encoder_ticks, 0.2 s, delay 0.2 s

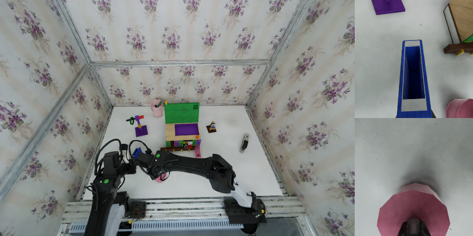R joints 71 130 111 -61 8 38, 175 147 72, 21 12 -97, 54 -84 1, 16. L joints 4 33 26 -40 16 -3, 212 273 127, 68 -23 -70, -8 -97 25, 24. Camera -118 48 884, 64 -2 -77, -2 -100 0
2860,3524,3311,1356,2145,2482,16,2096,2429,2343,1597,2231,2009,24

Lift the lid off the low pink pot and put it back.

2859,3520,3307,1350,2141,2481,0,2096,2426,2343,1618,2231,2009,0
